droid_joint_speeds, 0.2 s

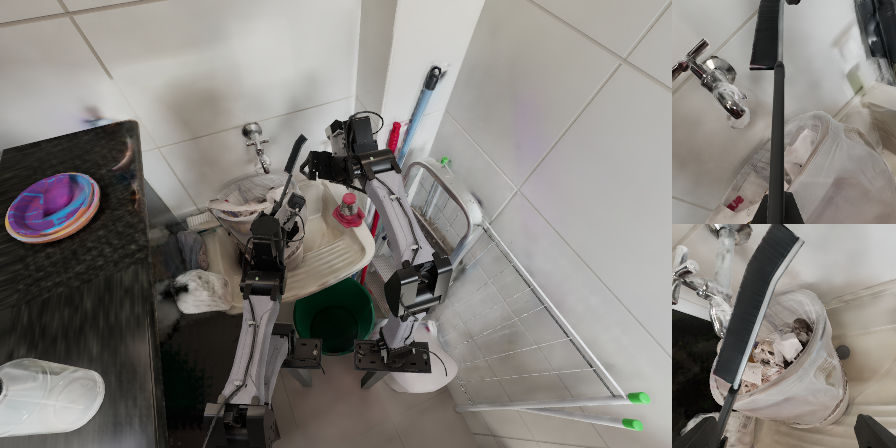R joints 19 96 105 -53 -28 20, 392 69 332, 44 66 -61, 33 -75 -57, 82. L joints -1 41 36 -7 -5 35, 309 168 284, 97 8 -23, -7 -81 -59, 6. Camera -150 3 939, 53 1 -85, 3 -100 0

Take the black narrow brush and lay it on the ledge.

[0.01, -0.01, -0.03, 0.02, 0.01, 0.02, 0.11, -0.01, 0.01, 0.00, 0.00, -0.01, 0.00, 1.00]
